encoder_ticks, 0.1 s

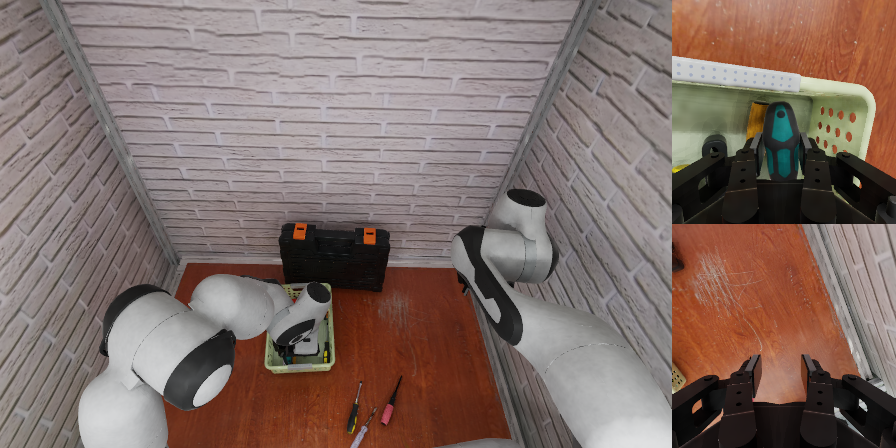R joints -34 -30 -21 -135 -11 106 -26, 390 -414 375, -1 0 -100, -42 -91 1, 36. L joints 14 14 13 -140 15 139 76, 362 92 58, -7 32 -95, -19 93 33, 30. Camera -121 -52 1157, 69 0 -73, 2 -100 1
1661,1710,1807,514,1923,3257,1750,36,2205,2213,2196,450,2213,3635,2910,30

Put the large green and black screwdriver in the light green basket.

1661,1710,1807,514,1923,3257,1750,35,2211,2210,2191,449,2206,3630,2914,0
